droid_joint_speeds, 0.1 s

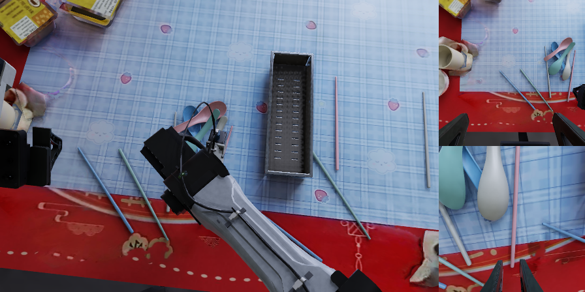R joints 48 112 85 -59 6 55, 268 41 61, 12 -2 -99, -13 -99 0, 20. L joints 13 76 99 -85 5 12, 270 279 306, 47 1 -88, 0 -100 -2, 92. Camera 153 -3 754, 30 4 -95, 11 -99 -1

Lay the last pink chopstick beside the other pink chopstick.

[0.00, -0.01, -0.07, -0.01, 0.00, -0.01, 0.77, 0.00, 0.00, 0.00, 0.00, 0.00, 0.00, 0.00]
